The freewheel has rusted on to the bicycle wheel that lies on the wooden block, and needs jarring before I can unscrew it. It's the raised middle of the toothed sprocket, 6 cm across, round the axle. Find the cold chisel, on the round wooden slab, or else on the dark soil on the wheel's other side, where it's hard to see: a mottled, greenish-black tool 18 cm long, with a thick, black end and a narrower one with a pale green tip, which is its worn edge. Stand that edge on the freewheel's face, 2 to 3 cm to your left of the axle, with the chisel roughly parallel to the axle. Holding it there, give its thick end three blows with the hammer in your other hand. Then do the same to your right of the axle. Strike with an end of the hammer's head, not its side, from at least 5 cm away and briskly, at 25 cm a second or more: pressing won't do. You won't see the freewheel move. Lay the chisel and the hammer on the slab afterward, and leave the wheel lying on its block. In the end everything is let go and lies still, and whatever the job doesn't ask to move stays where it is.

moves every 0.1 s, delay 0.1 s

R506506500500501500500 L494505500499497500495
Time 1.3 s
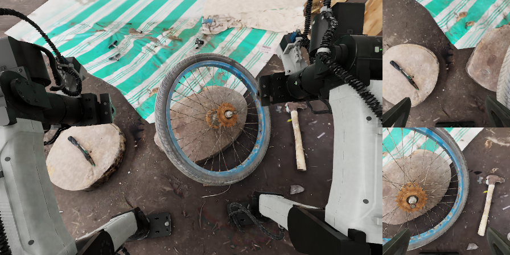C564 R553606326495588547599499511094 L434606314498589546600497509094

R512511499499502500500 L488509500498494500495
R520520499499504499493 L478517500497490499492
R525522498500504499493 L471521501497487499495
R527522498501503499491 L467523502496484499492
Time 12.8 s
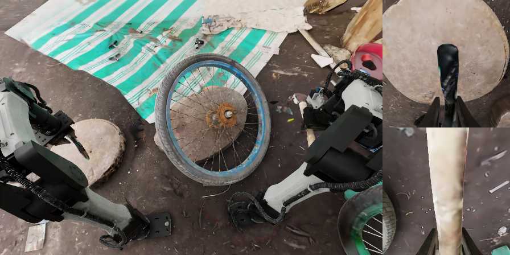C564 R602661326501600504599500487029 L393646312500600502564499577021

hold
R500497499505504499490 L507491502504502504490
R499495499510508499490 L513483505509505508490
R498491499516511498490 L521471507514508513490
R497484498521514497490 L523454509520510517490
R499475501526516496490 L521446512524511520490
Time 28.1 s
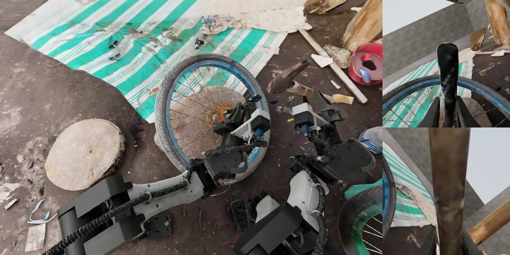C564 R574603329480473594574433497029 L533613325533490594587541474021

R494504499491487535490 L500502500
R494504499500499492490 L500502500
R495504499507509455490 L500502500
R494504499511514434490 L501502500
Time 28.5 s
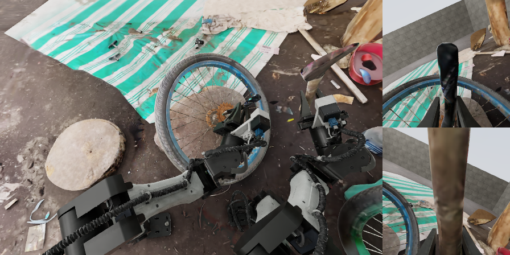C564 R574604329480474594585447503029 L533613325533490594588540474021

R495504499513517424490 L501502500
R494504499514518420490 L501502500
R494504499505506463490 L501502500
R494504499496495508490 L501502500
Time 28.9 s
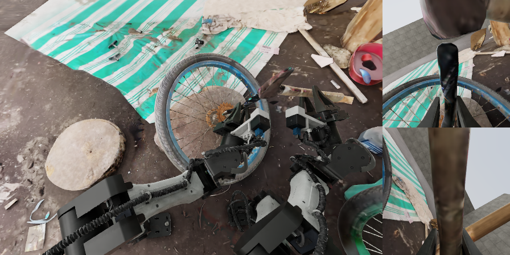C564 R575602329481473594539410482029 L533613325533490594588541474021

R493508500489485539490 L501502500
R493508500485479560490 L500502500
R494507500482477573490 L501502500
R495507500481475579490 L501502500
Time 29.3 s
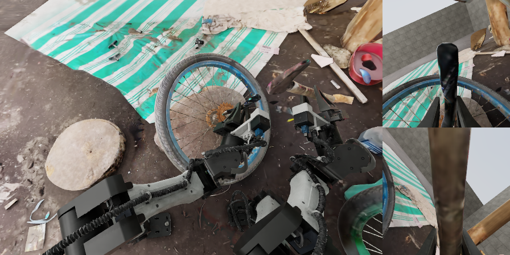C564 R574603329480473594573432496029 L533613325533490594588540474021

R495507500490487536490 L501502500
R495507500499499493490 L501502500
R494506500506509455490 L501502500
R494506499510514435490 L501502500
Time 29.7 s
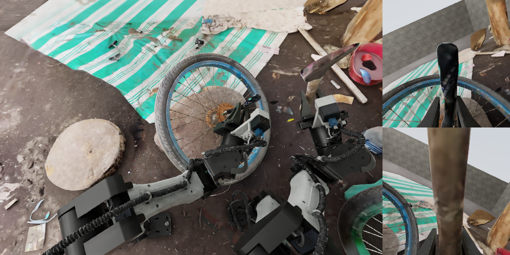C564 R574603329480473594584446502029 L533613325533490594588540474021

R495506499513517425490 L501502500
R495505499514518421490 L501502500
R494505499505506464490 L501502500
R494505499496494508490 L501502500
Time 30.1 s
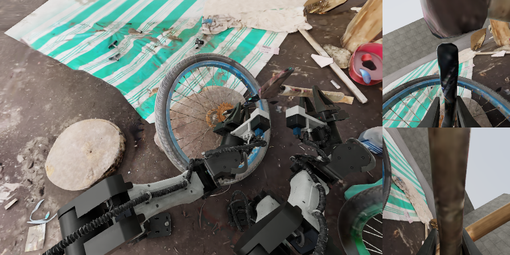C564 R575602329481472594539410482029 L533613325533490594588540474021

R492508500493491518490 L501502500
R493508500493491518490 L501502500
R494508500494493512490 L501502500
R495507500495495508490 L501502500
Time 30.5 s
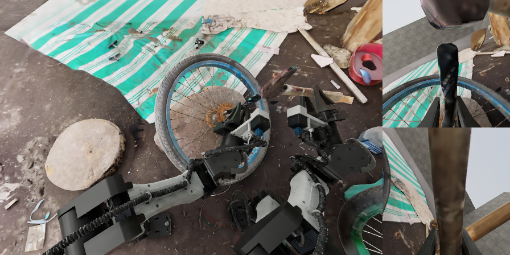C564 R574603329480473594550415486029 L533613325533490594588540474021

R495507500496495505490 L501502500
R495507500496495504490 L501502500
R495507500496496504490 L501502500
R495507500496496503490 L501502500
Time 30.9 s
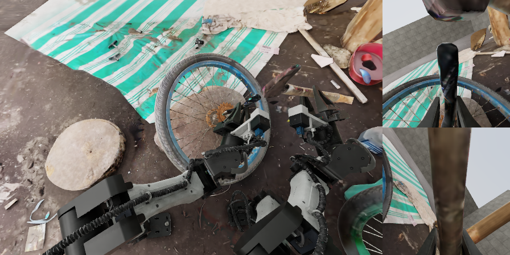C564 R574603329478473594552416488029 L533613325533490594588540474021

R497506500497498502490 L501502500
R498504499 L501502500
R498502499 L501502500
L500502500
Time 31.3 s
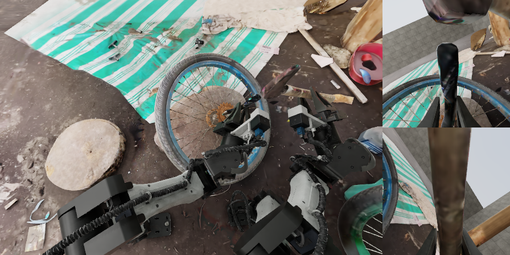C564 R573605329477476594555417492029 L533613325532490594588540474021

R499498499 L501502500
L501502500
L501502500
L501503500
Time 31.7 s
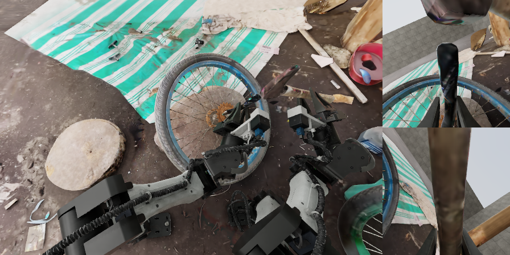C564 R573605329477476594555417492029 L533613325532490594588540474021

R501479504505499495490 L503492501500501499490
R503458508509499491490 L506481502502501496490
R502436513513497487490 L505468505503500493490
R501419515517496483490 L505456508505500490490
R504428518515497486490 L509450513507500488490
R509444519513498489490 L512442517510499486490
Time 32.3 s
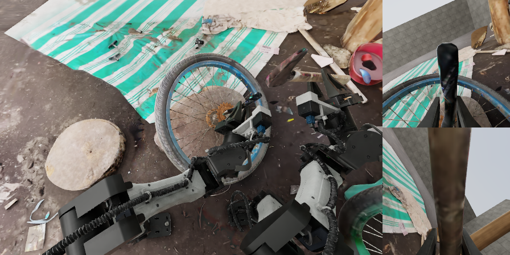C564 R574586333470468590544412483029 L534613327531493595588540474021

R519468517508501495490 L518444518510500486490
R528483515505505499490 L523448516510501487490
R532499506501508502490 L524459511509503489490
R535507500500510504490 L523467507508503491490
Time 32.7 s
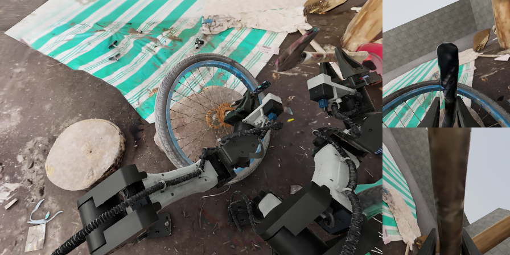C564 R579582338469467589542411482029 L541610333529491595590538477021

R533515491499513505490 L519474499507504493490
R529525486498513507490 L517475493507505493490
R521524489498510507490 L511468492508505492490
R513521487499509506490 L509469489507506492490
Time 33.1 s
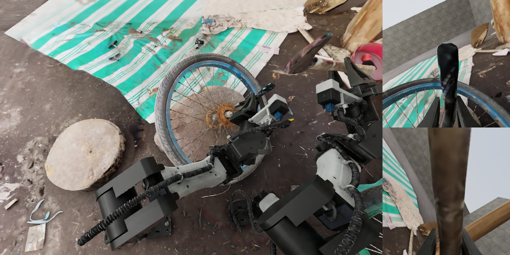C564 R587591335481471594546413482029 L545616334529495596588541475021

R506518485500508505490 L506473486507506493490
R503523483499508506490 L503478484506506494490
R503523484499508505490 L502480483506506495490
R503515488500507504490 L501476486506506494490
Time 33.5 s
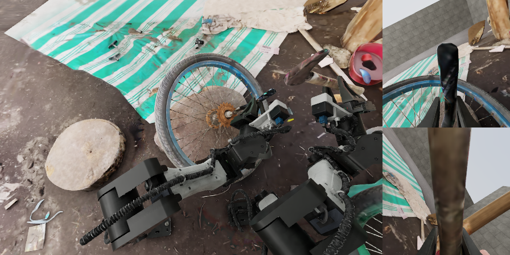C564 R587600330487474596551416484029 L545619332531496595586543473021

R503511491501506503490 L499476487505505494490
R504509492501506503490 L499478488504505495490
R505508493501506503490 L499480488504505497490
R505506493501506502490 L500481488504504497490
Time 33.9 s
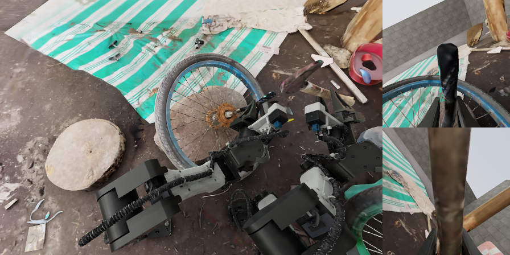C564 R586606328490476597555417486029 L545619330533495594587541472021

R505501495502505501490 L500481489504504497490
R505501497502504501490 L500482490504503498490
R505502498501504502490 L500482492503503498490
R504503499501503502490 L500482492503503498490
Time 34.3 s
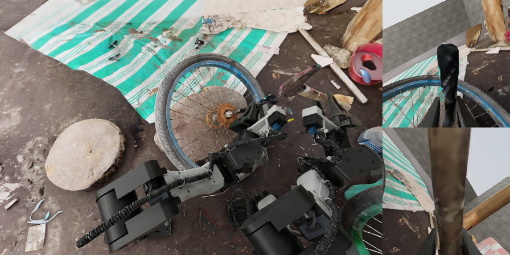C564 R586608327491477597556418486029 L545619329533495594587541471021

R504504499501503502490 L500483492503503499490
R504503499501503502490 L500483492503503499490
R504501500501503501490 L500483492503503499490
R505499500502503501490 L500483492503503499490
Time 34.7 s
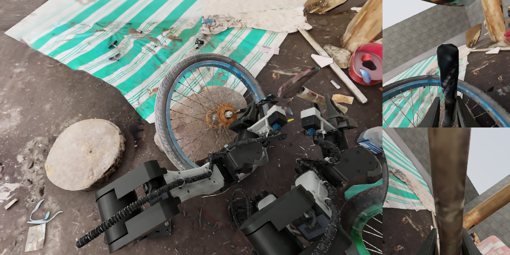C564 R585610327491478597557419487029 L545619329534495594587541471021

R505497500502503500490 L500483492503503499490
R505497500502503500490 L500484494503503499490
R505497500502503500490 L501484496503502498490
R505497500502503500490 L501483498503501497490
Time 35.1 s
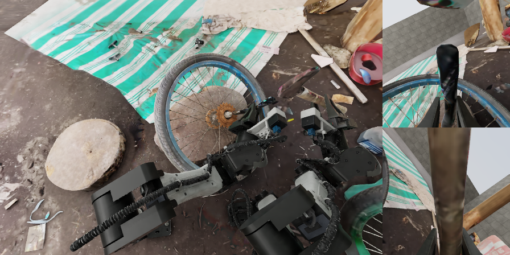C564 R586610327492478597557419486029 L545620328535496594585543470021

R505498500502503500490 L501483499504501496490
R503498500 L500484499504501496490
R502499500 L500483500504501495490
L500484500503500495490
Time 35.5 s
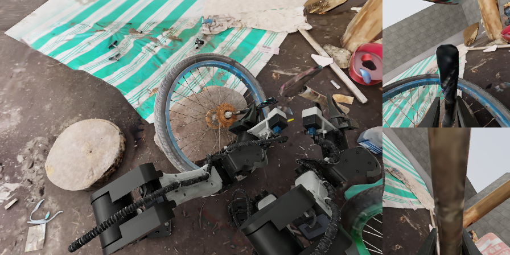C564 R587610327495477597557420484029 L545620328536497593585544469021

L499484500503500495490
L499484500503500495490
L499485500503500495490
L500488501502500495490
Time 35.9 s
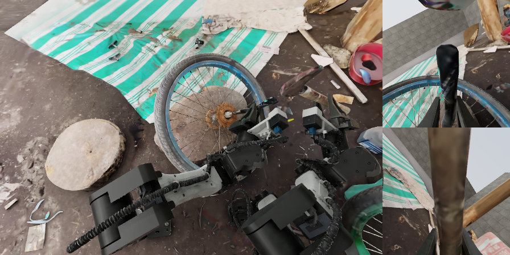C564 R587609327495476597557419483029 L545617327536493593585543470021

L501497502
L502503502
L502504502
L502504502
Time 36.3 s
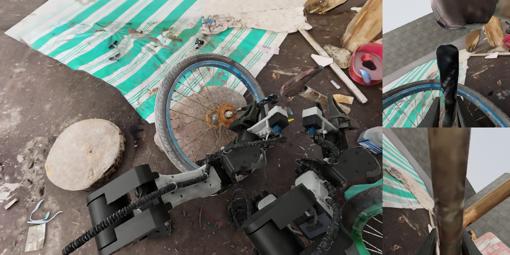C564 R587609327495476597557419483029 L544614327535491593587541471021

L502505502
L502506501
L502507501
L501507501
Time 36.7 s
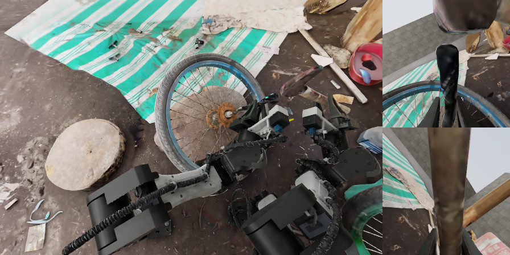C564 R587609327495476597557419483029 L544614327535491593587540471021

L501507501
L502507501
L502507501
R499500499 L502509500499500502490
R498499498 L501511498498501503490
R497501497 L500511498498501503490
R495502497 L498511497498500503490
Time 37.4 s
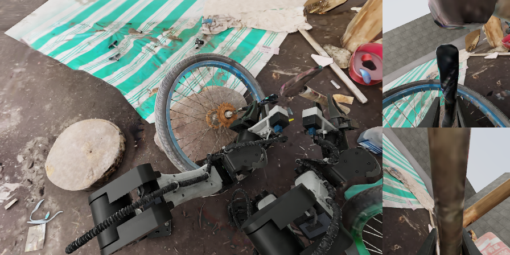C564 R587610327495476597557420483029 L545615327535492593587540471021

R494503498 L498512497498500504490
R493503498500499500490 L498514497498500504490
R493502498500499500490 L498515497498501505490
R494502499500499500490 L497517496498501505490
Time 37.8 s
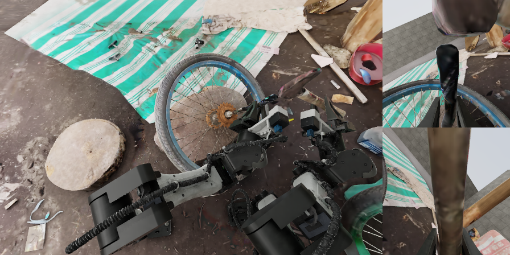C564 R586613327496478597560421485029 L545615327536492593587540471021

R494499499 L496519496498501506490
R495496499 L495520496498500506490
R496495499 L496517497498500505490
R496495499 L497515497498500505490
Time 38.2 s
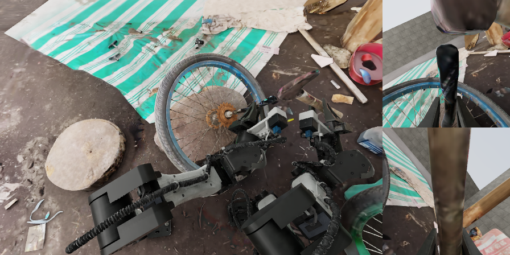C564 R586614327496479598560422486029 L544617327536493593586541470021

R496495499 L497514497498500504490
R496495499 L497514497498500505490
R496495499 L498514497498501504490
R497497500 L498514497498501504490
L498512497499501504490
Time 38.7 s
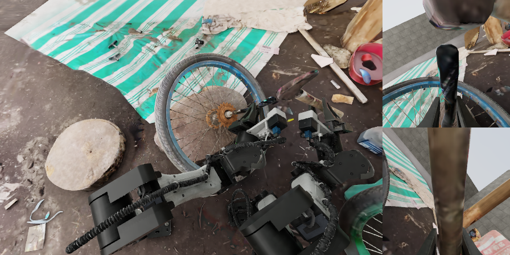C564 R585613326495477597559421485029 L544619327536494593585542470021

L499507498
L499507498
L499507499
L499506499
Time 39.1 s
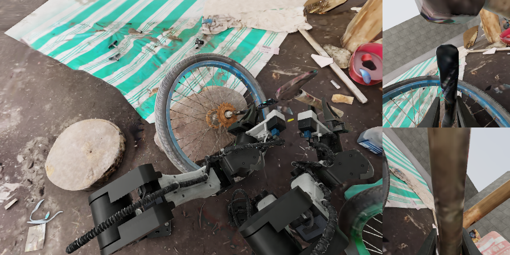C564 R585613326494477597559421485029 L544619326537494593585543469021

L498505500
L498505501
L498504501
L498504501
L497495500500499500490
L496486500501499498490
L496486500
L496487500
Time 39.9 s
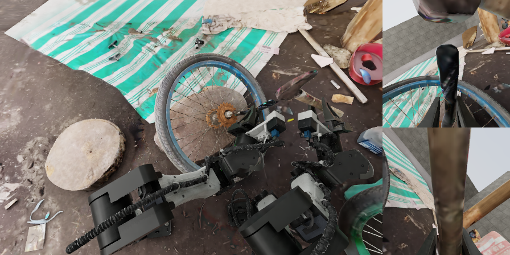C564 R585613326494478597559421485029 L545619326538495592584543468021

L496486500501498497490
L496486500501498497490
L496486500501498497490
L496486501501498497490
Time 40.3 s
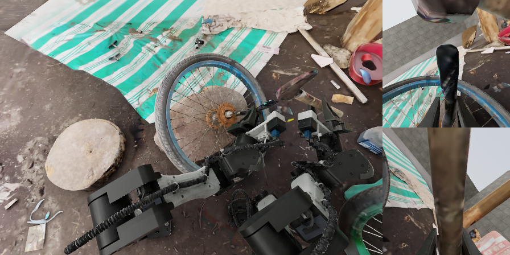C564 R585613326495478597559421485029 L545619326538495592584544468021

L496486501502498497490
L496487501502498496490
L497487501502499496490
L498487501502499496490
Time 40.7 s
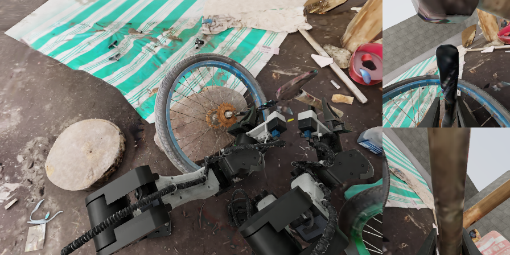C564 R585613326495478597559421485029 L544619325538496593584544468021

L499488501502499496490
L500490500502500497490
L501491500502500497490
L501491500502500497490
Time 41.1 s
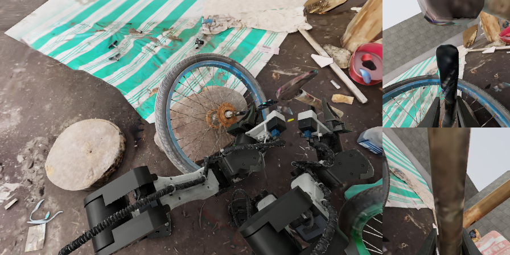C564 R585613326495478597559421485029 L544618325537495593585543469021

L501491500502500497490
L501491500502500497490
L502493500501501497490
L503494499501502498490
L503496499501502498490
